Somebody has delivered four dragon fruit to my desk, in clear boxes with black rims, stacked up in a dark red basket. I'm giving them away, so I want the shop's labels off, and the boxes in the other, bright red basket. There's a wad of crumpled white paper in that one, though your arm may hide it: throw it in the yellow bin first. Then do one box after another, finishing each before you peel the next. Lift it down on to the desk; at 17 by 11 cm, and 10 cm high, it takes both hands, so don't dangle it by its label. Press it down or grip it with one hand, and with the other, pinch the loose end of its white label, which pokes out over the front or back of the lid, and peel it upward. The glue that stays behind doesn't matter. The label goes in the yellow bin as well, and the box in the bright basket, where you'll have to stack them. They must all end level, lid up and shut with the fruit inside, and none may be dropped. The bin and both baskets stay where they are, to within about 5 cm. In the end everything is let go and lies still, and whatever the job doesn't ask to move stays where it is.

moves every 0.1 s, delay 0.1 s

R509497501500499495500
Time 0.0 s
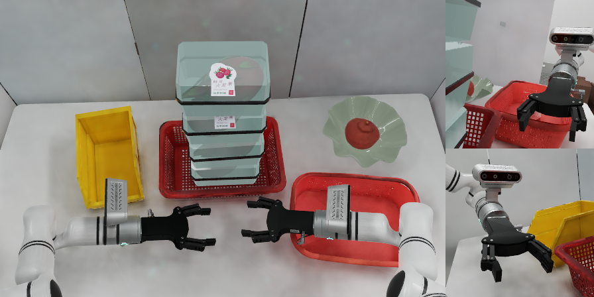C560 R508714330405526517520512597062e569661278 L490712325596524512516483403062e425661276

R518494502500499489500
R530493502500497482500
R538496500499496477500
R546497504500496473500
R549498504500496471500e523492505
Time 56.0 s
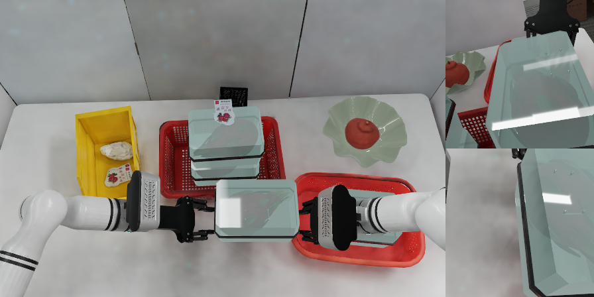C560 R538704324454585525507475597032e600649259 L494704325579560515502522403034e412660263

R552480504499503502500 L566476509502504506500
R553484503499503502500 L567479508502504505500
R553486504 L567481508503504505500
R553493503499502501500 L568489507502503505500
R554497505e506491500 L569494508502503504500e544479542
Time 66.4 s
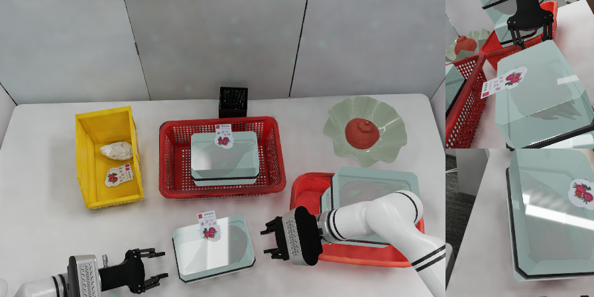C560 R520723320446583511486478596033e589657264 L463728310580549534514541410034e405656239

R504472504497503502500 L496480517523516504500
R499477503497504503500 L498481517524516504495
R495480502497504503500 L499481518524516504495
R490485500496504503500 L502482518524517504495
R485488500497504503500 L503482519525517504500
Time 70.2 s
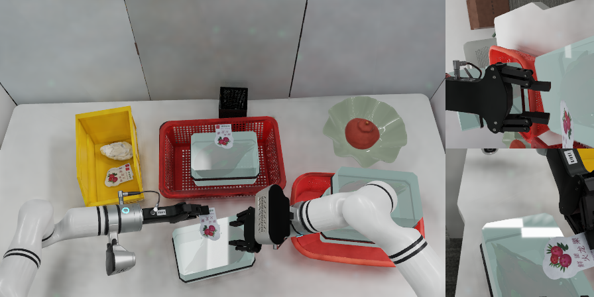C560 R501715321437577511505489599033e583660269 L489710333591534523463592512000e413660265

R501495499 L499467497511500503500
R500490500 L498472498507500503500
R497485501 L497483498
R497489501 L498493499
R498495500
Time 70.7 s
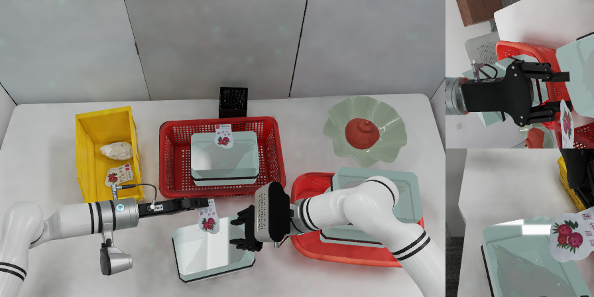C560 R501712321439578511505490599033e584658271 L489697332590534527460589522000e409660257

R499498500
R499498500
R498498500
R498497500
R499498500
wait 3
R503497500 L488501501498497500500
R507494500501499500500 L476501501496494500500
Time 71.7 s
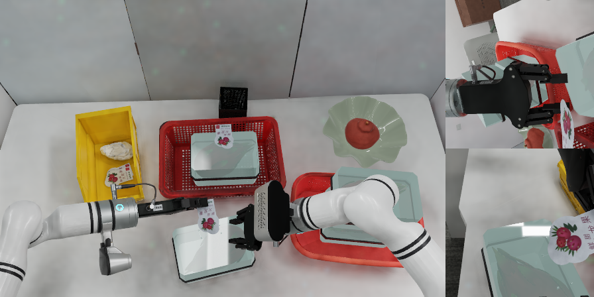C560 R501711321438578511505490599033e584658271 L488697332590535528459589522000e408659256

R512491499501498499500 L457502502493487501500
R516489499501497498500 L446503502491483502500
R518490499502497497500 L436505504488478503500
R518491499503496497500 L435505505487475503500
R517495499503496497500 L437507505487474504500
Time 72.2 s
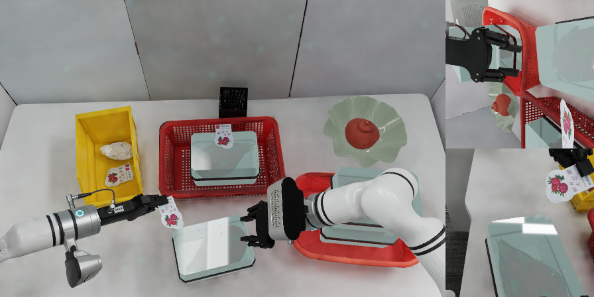C560 R507706320439579510500487599033e589655272 L464698334578543545455589494000e402655245

R516498499503497497500 L440508504486474504500
R514501498502497498500 L446507506487475504500e496490480
R513503498502497498500 L450507507487476504500e496492487
R512506499502497497500 L461508507488478504500
R510507498502497498500 L467507508490481505500
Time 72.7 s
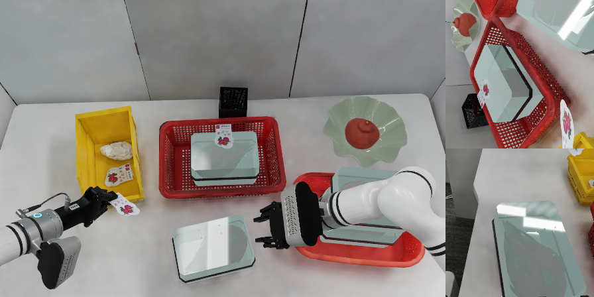C560 R514705320442581511494483598033e593653271 L440702338553559561462581455000e398650234

R508509498501497498500 L475509509490482504500
R508510498501498498500 L477509512490482504500
R508512498502498498500 L483513518489481504500
R510516497502497497500 L485517523488479504500
R510520497502497497500 L493526534488479504500
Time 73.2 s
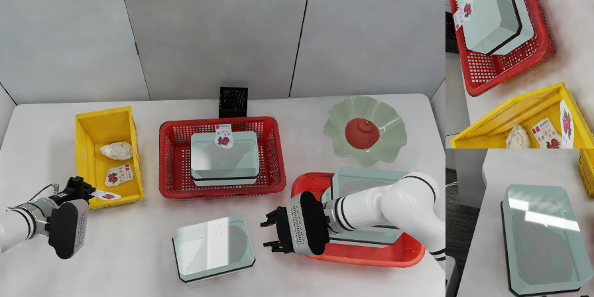C560 R518710319445583510487479597033e594652268 L424708345522576561483564425000e399651242

R510523497502497498500 L496534542488477503500
R508522497502498499500 L504535542490483502500
R506519497501499499500 L508534538493488501500
R504514498 L507526526495492501520
R503510499e495505495 L507517518497496500520
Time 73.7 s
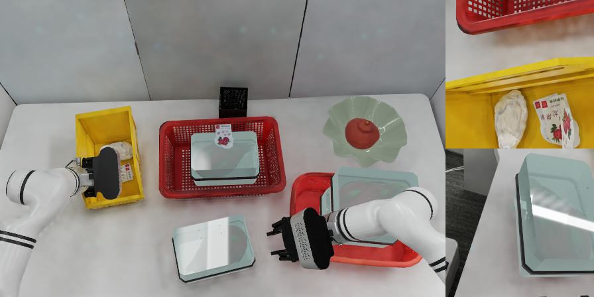C560 R522719317447584511481476595033e594654264 L422725362499587549508549413002e411658269

R501505499e496504496 L504507510499498500516
R499502498 L501502504
hold
hold
hold
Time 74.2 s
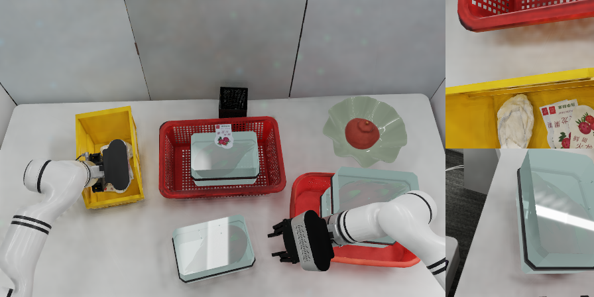C560 R523721317447584511481476595033e593655263 L423728366497588548510548413020e415658274

hold
L502489496500501498500
L504478493500501496500
L508464485500502490500
L513456476499503486500
L519464462499504479509
L526476452499506474509
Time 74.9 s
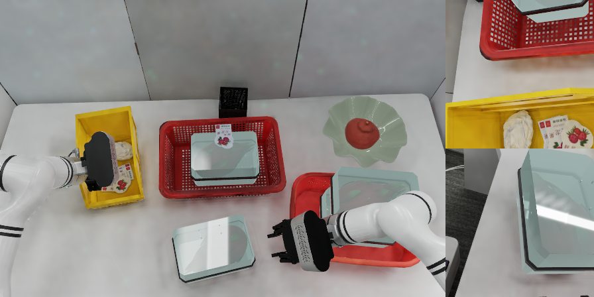C560 R523721317447584511481476595033e593655263 L429713359515587547514546412021e409656269

L527495443497505474510
L529505443498505474506
L530516442498504475506
L529520444498503477500
L530523445498503479500
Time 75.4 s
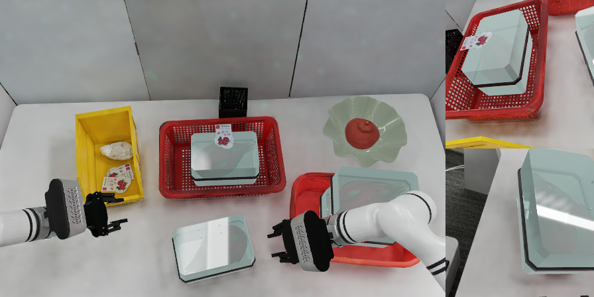C560 R523721317447584511481476595033e593655263 L443713331556572540521535409034e407659247

L529524446498502480500
L527522451498502484500
L524519457498501487500
L518513470499501491500
L513510478498500494500
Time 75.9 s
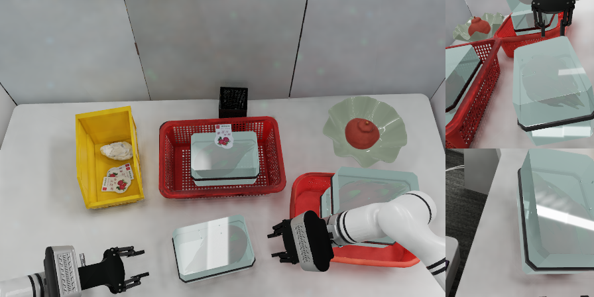C560 R523721317447584511481476595033e593655263 L454723308574556536525527407035e415661233

L507503491
L503501496
hold
hold
R494510501 L510506504
R487520502 L519512508
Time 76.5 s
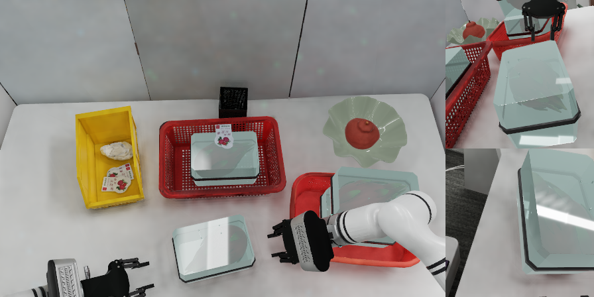C560 R523721317447584511481476595033e593655263 L456726303577553535526524406035e417661232

R481525504 L527516511
R478526505 L528517513
R481519503 L524512511
R485511502 L518507508e499500502
R491500502 L510499504e493497496
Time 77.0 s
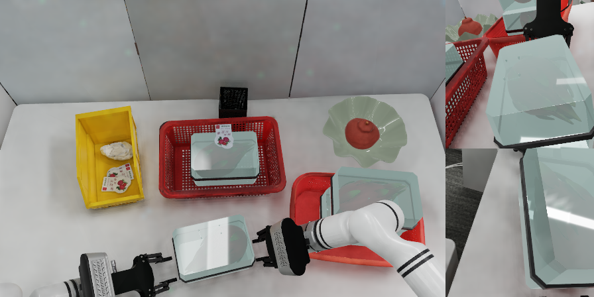C560 R514733318447584510481477595033e586659264 L469733308577553535526523406035e423664235

R496493501 L501493501
R495490499 L503491501
R492491498 L509492500
R494479499 L510480501e493494489
R495467499 L511467502e488492487
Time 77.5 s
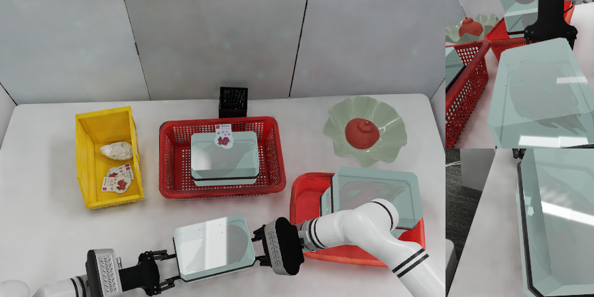C560 R513731318449585511482477596033e586659265 L471730308576555535526523406035e421663233

R505454504501500502500 L519454508501502499500
R515449506500501502500 L529449512501504500500
R522448507500501502500 L535446513502505500500
R522447507500501503500 L536447513502505500500
R522447505500502502500e518481510 L535447513501506502500e483501531
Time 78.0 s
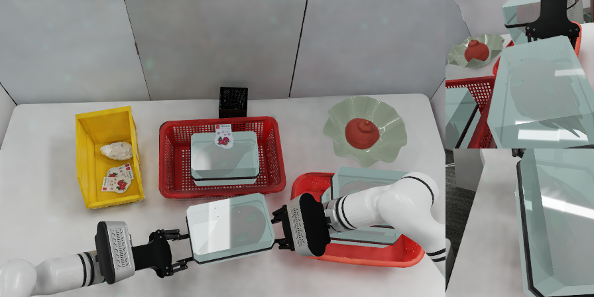C560 R522712321450586514485476596033e593653268 L479711313576556534525523406035e417661232

R522447504500503502500e516480510 L535446513501507503500e480500545
R520447502499504502500 L534446512502508505500
R520447501500504502500 L534445512501508506500
R525450501501504502500 L539447513502509506500
R530454501500505502500 L544451514503510506500
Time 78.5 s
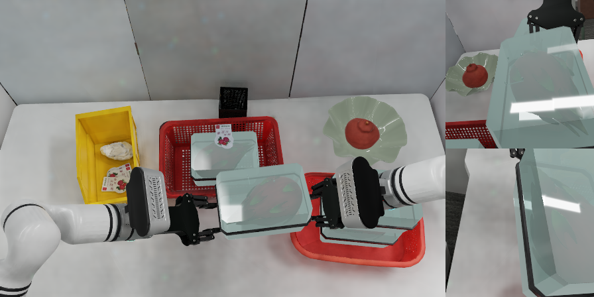C560 R539684324451585519496476597033e604641271 L495684320572564526516521404035e413660261

R539469501499505502500 L553464513502509505500
R546480503500505502500 L560475513502508504500
R551492503499505502500 L565486510502508502500
R551498504500504502500 L566493509502507501500
R552500504500504502500 L566496509501505501500
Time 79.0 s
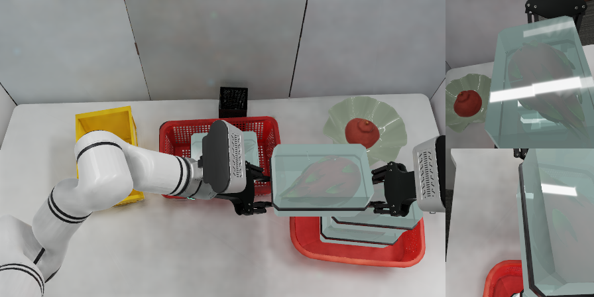C560 R564673326453585524505476597033e612631264 L520674328568571519503523403035e428649294

R552499505499504502500 L566495509501505501500e542473528
R549499505499504502500e504490498 L563495508501505501500e538469525
R545498506501503501500 L559493508501505500500
R531498504501502501500 L546494504501504499500
R520497503 L535493501501503499500
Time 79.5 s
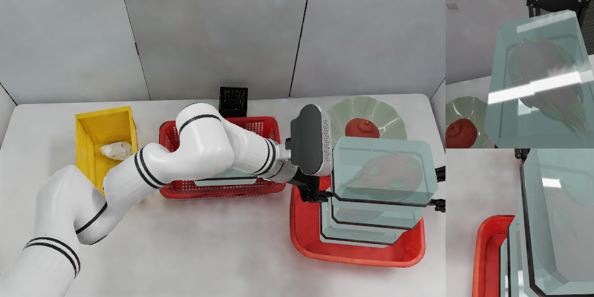C560 R591675328455585527513476596033e615627260 L547675333565575515496523403035e448638304

R506496502 L520493500e508486506
R498496502 L512492498501502497500e499491505
R493496502 L507493498500501497500
R493496502 L507493498
R493496502 L507494498
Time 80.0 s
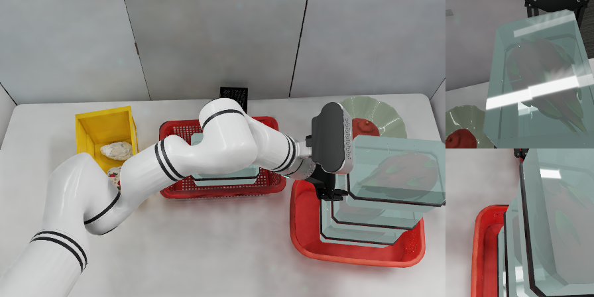C560 R596675328456585527514477596033e615625261 L552675333564575514494524403035e452634306

R493496501 L507494498
R493496501 L507494498
R493496501 L507494498
R493496501 L507494498500501497500
R493496501 L507493498500501497500
R493496501 L507493497
R493496501 L507493497
R493496501 L507493498
R493505502 L507502498
R493513503 L507511499
R493516502 L506513498
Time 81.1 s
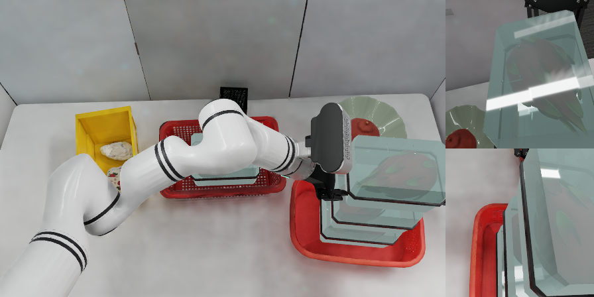C560 R596677328456585527513476596033e615626261 L552677333564575514494524403035e452634306

R494513502 L506510498e493500501
R501508501 L500506499e487496504
R506505501 L492502501
R510500501 L487498502
R513496500 L485499501
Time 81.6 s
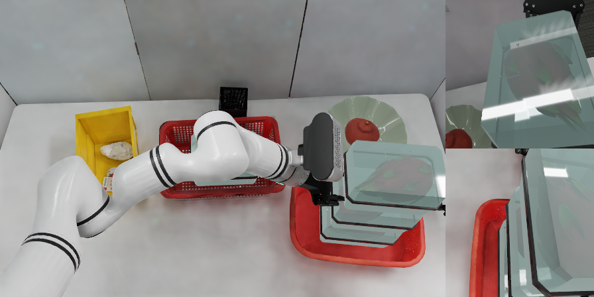C560 R597682328454584527513476596033e614628261 L551681333567573514494524403035e447635306

R513485501 L483498502
R513476504 L480500504500499501500e482494504
R514459511501500498500 L468503510501498503500e475494502
R515448514501499497500 L459504514501497504500
R503445524502498496500 L447510520501496504495
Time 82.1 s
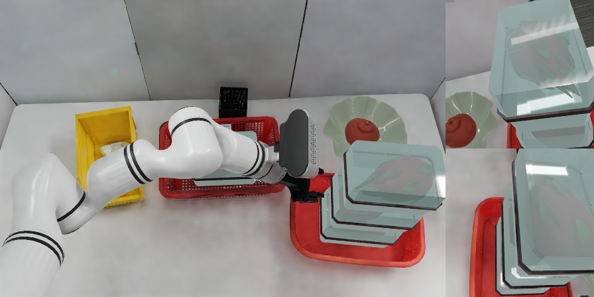C560 R604671329454585526513477596033e616619266 L540681336565575515494524403035e438635306

R491449530502498496500 L441512522501496504495
R472465537503498496493 L438516524501494505492
R459479540502498495493 L442516524501494505495
R450497540502497496492 L448516521500495505494
R446505540503497497500e483506527 L453515519500496504500
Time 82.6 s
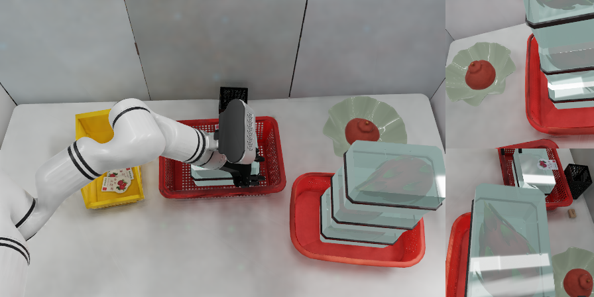C560 R596655343460588526510476597027e613608279 L515688346558579521498526404027e422636303

R445516536502498497495e481511525 L459515517500496504495e485505490
R445518534502498498500 L462515517500496504500e489506490
R447525531502497498500 L466515515501497503500
R447529529502497498500 L467515514501496503500
R447534525 L469514514500496503500
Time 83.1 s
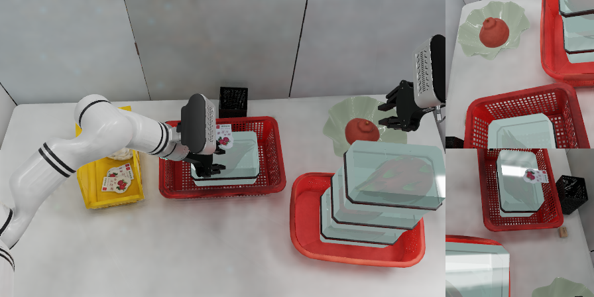C560 R569665363465590527506473596021e602614294 L494696356551582525502528404022e415637299

R448536523501498499500 L470514515500497503500
R450541518501498498500 L473515515500497503500
R451543515 L474516514501497503500
R453546510501499499500 L477516513501498502495
R455548507501499498500 L477518513500497502495
